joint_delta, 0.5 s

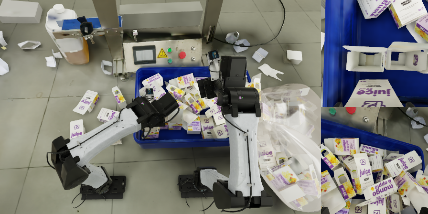R joints 0 71 95 -66 8 -18, 314 -243 363, 74 -13 -66, 11 -94 31, 94. L joints -54 87 83 -72 -22 -53, 239 5 203, 44 4 -90, 5 -100 -2, 63. Camera -87 -17 875, 49 -3 -87, -2 -100 2

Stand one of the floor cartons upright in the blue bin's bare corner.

R500500500500500500501 L505495467543499512498
